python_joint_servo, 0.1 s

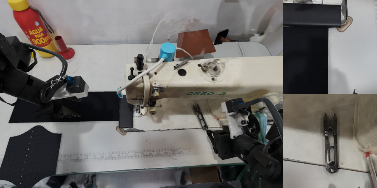R joints -34 38 23 -44 -25 -35, 188 -251 78, 63 9 -78, 14 -99 0, 48. L joints 9 96 70 -74 35 104, 269 159 116, -4 -58 -82, -100 3 3, 45. Camera 65 0 552, 48 -6 -88, -6 -100 4
right.servo_j([-0.598, 0.662, 0.399, -0.772, -0.431, -0.606])
right.gripper.move(0.048)
left.servo_j([0.164, 1.670, 1.213, -1.295, 0.606, 1.812])
left.gripper.move(0.045)

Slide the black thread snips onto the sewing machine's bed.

right.servo_j([-0.604, 0.661, 0.346, -0.720, -0.463, -0.626])
left.servo_j([0.180, 1.666, 1.250, -1.332, 0.595, 1.841])
